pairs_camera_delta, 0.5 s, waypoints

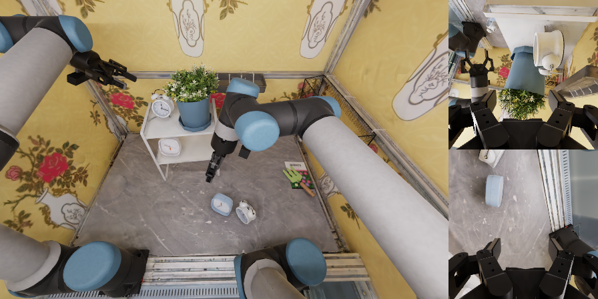R -38 77 562, -30 78 55, -26 49 -83, 65. L -332 -234 579, 86 40 31, 2 -63 77, 71. Camera 799, 1 -65 -76

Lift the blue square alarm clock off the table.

R: position x=+98 y=+57 z=+27 rotation rx=-0.8 ry=-1.2 rz=+0.7 grip=-1 | L: position x=+0 y=+0 z=+0 rotation rx=-0.4 ry=+0.0 rz=+0.0 grip=+1
